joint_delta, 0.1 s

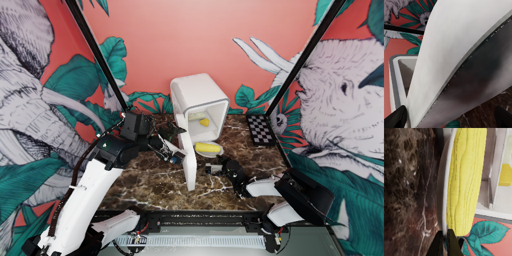R joints 41 92 20 49 20 -78, 320 -102 71, 88 30 -37, 36 8 93, 4. L joints -24 68 88 -60 28 96, 241 106 353, 42 -71 -57, -50 34 -79, 96. Camera -50 62 790, 64 -1 -77, 0 -100 1

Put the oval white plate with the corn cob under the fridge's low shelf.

R471595619480475489496 L519512560474522498500
